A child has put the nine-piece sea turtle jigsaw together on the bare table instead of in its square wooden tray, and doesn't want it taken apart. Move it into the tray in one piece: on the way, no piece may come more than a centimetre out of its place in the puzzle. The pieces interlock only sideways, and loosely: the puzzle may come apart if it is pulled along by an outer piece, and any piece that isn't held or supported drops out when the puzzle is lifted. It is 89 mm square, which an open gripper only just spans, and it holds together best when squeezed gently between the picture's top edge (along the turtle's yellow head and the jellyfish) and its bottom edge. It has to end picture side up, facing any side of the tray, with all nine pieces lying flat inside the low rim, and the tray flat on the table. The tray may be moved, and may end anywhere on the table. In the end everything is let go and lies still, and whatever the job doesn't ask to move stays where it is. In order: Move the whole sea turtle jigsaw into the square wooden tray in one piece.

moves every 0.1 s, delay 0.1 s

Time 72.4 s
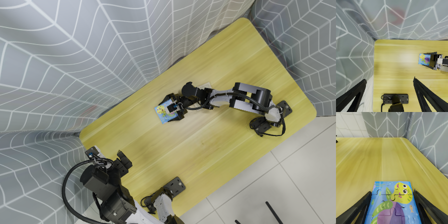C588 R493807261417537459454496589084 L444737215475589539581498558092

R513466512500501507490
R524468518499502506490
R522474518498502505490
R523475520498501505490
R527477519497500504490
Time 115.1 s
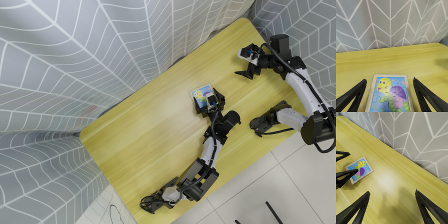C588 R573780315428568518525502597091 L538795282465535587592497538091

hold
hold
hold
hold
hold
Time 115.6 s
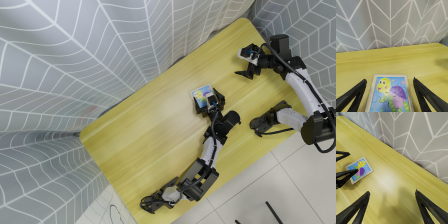C588 R573780315428568518525502597091 L538795282465535587592497538091

done
